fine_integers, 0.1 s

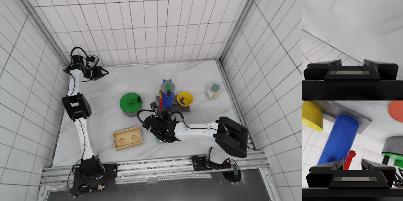R 277 -53 129, 90 -7 -43, -10 93 -36, 38. L 602 291 93, 42 -65 -63, 16 74 -65, 47. Camera -121 13 933, 50 -2 -86, -7 -100 -2
27729,-5280,12873,-3372,20047,-3025,3763,60185,29054,9330,-64,24867,-9919,4713

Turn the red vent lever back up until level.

27547,-5704,12346,-3624,20165,-3349,3720,60177,29056,9309,-58,24870,-9917,4693
